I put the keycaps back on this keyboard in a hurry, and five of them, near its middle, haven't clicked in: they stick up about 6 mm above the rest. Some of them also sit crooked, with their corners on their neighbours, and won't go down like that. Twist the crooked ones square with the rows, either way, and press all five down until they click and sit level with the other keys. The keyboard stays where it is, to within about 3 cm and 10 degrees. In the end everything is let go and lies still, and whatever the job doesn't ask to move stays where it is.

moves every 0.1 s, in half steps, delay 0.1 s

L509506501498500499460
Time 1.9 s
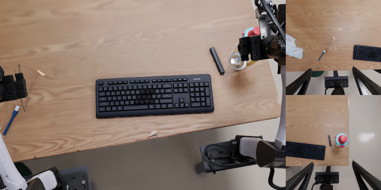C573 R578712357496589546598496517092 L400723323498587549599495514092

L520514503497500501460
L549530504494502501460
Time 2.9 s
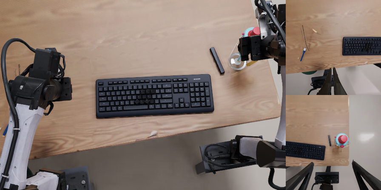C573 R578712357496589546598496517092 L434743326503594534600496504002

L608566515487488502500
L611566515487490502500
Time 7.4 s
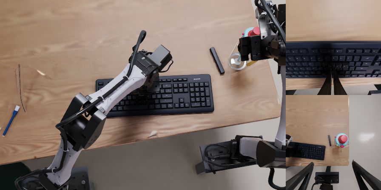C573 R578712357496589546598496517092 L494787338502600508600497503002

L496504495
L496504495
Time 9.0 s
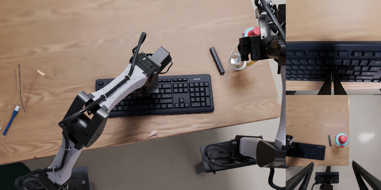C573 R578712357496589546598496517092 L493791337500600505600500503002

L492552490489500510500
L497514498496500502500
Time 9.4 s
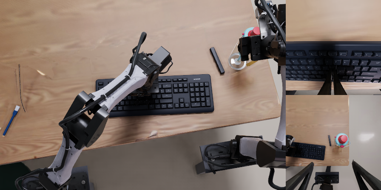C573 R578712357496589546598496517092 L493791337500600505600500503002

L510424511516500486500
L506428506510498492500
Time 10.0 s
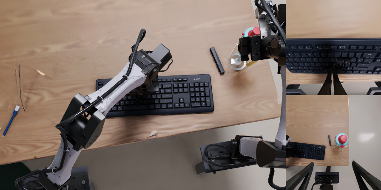C573 R578712357496589546598496517092 L493784337500600506600500503002

L531500510505498496500
L529512506
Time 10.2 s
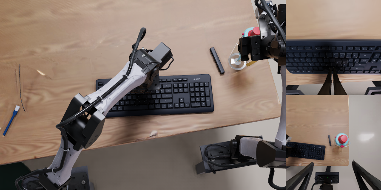C573 R578712357496589546598496517092 L494784338501600507600499504002

L528516501
L527510502
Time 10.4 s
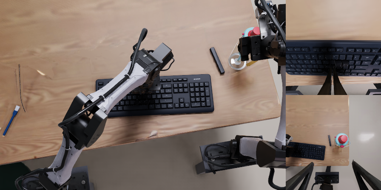C573 R578712357496589546598496517092 L495786338500600506600500504002

L522504502
L516500501
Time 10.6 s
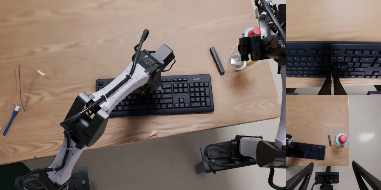C573 R578712357496589546598496517092 L496787339501600506600499504002

L514500497
L514500497
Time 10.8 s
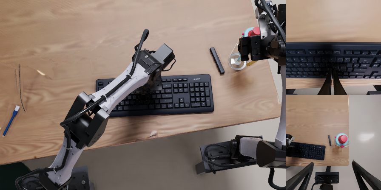C573 R578712357496589546598496517092 L496788339501600507600499504002

L512500496
L512500496
L512500496
L512500496
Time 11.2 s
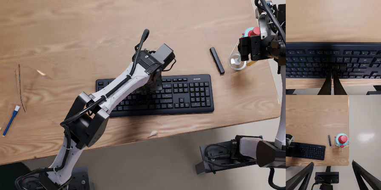C573 R578712357496589546598496517092 L496788339501600507600498504002

L508500498
L506498501
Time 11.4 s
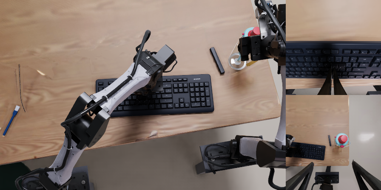C573 R578712357496589546598496517092 L497788338501600507600498504002

L502496504
L502496504
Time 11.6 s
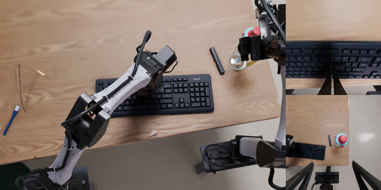C573 R578712357496589546598496517092 L498788338501600507600498504002

L502496504
L502494504
L502496504
L502496504
hold
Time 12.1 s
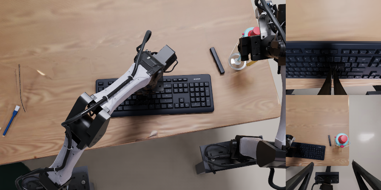C573 R578712357496589546598496517092 L498788338502600507600498504002

hold
hold
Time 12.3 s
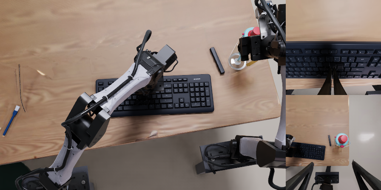C573 R578712357496589546598496517092 L498788338502600508600498504002

hold
L497508498497500501500
L497516498496500502500
L494526494494500506500
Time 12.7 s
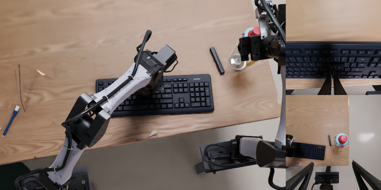C573 R578712357496589546598496517092 L498788338502600507600498504002

L494532494494500506500
L493536493493500507500
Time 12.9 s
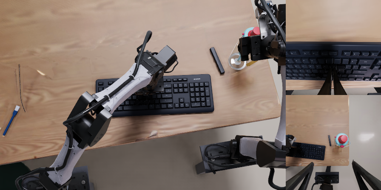C573 R578712357496589546598496517092 L498790338500600506600499504002

L489542491490500508500
L489548488489500510500
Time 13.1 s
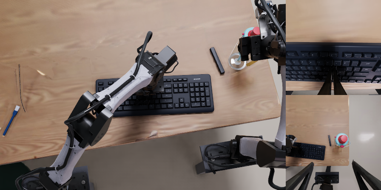C573 R578712357496589546598496517092 L498791338500600505600500504002

L485558486488500511500
L493516493496500502500
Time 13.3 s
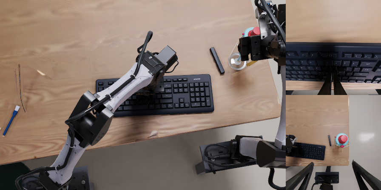C573 R578712357496589546598496517092 L498791338499600505600500504002

L500476500505500496500
L502450504510500492500
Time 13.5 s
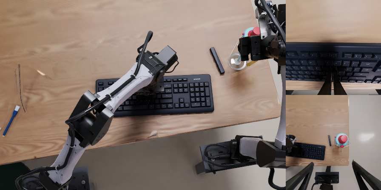C573 R578712357496589546598496517092 L498791338499600505600500504002

L505426508514500485500
L504428500508500491500
L503436492502500497500
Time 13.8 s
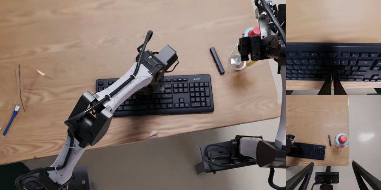C573 R578713357496589546598496517092 L498789339501600507600499504001

L509456494
L519474500
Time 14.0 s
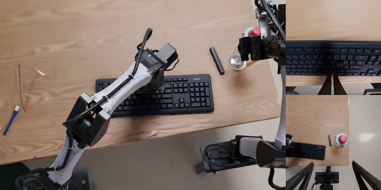C573 R578713357496589546598496517092 L498785339501600507600499504001

L523494498
L521510497
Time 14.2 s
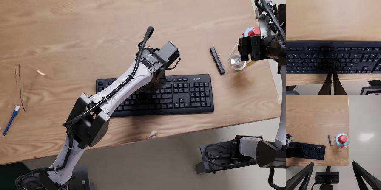C573 R578713357496589546598496517092 L500783339503600508600497504001

L515524495
L510530495
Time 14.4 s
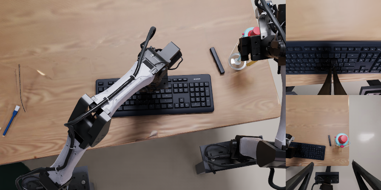C573 R578713357496589546598496517092 L502784339503600508600497504001

L507522497
L507516497
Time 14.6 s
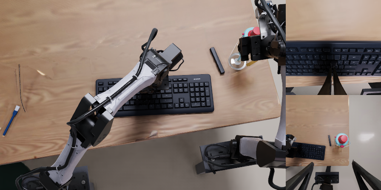C573 R578713357496589546598496517092 L502786339502600508600498504001

L503512495
L500510493
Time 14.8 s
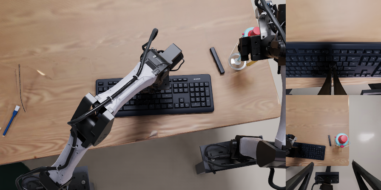C573 R578713357496589546598496517092 L503786339503600508600497504001

L498510492
L498510492
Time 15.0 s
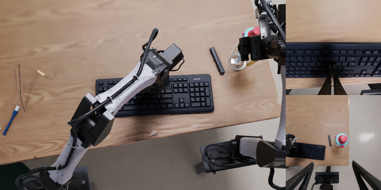C573 R578713357496589546598496517092 L503786340503600508600497504001

L498510492
L498510492
L496510491
L495510492
L496506495
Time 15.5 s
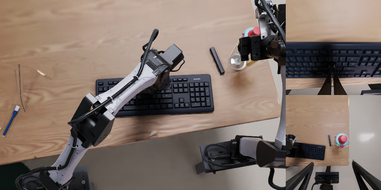C573 R578713357496589546598496517092 L503787339502600508600497504001

hold
hold
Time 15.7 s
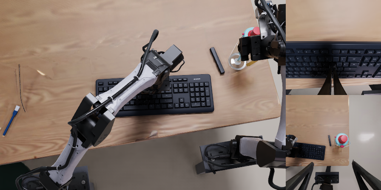C573 R578713357496589546598496517092 L503788339502600508600498504001

L497510498498500503500
L495518497
L494528494494500506500
L494534494493500507500
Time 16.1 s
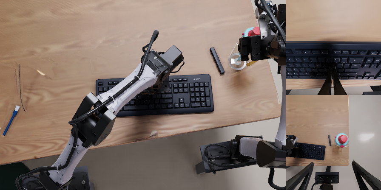C573 R578713357496589546598496517092 L502789338501600506600499504001

L494538494493500507500
L494542494492500509500
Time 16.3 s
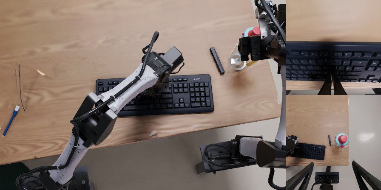C573 R578713357496589546598496517092 L502791338500600505600500504001

L491552492491500511500
L489562488488500511500
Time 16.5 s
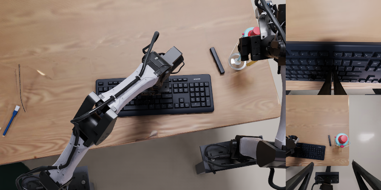C573 R578713357496589546598496517092 L502791338500600505600500504001

L496518495498500503500
L503476502505500496500
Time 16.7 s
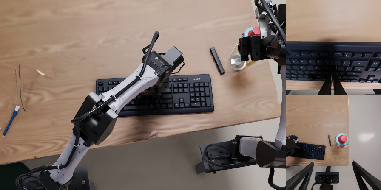C573 R578713357496589546598496517092 L502791338500600505600500505001

L506452506510500492500
L509428508513500487500
L504428498510508492500
L499432490504514498500
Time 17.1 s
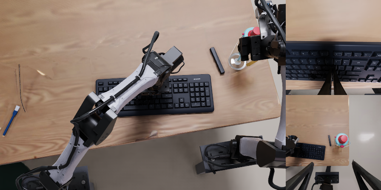C573 R578713357496589546598496517092 L502789338501600506600499504001

L492444479503532499530
L494454480506548494530
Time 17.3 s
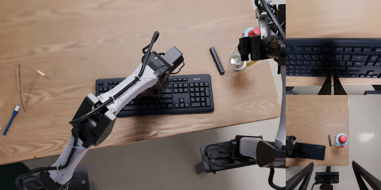C573 R578713357496589546598496517092 L501788336499600504600501502009

L488464474509562494515
L484470469509570494500
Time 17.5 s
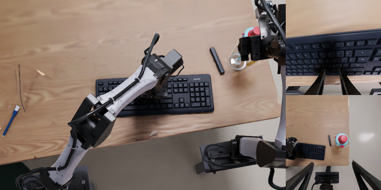C573 R578713357496589546598496517092 L499789334499600503599502487031

L486476473508564495500
L489480479507554497500
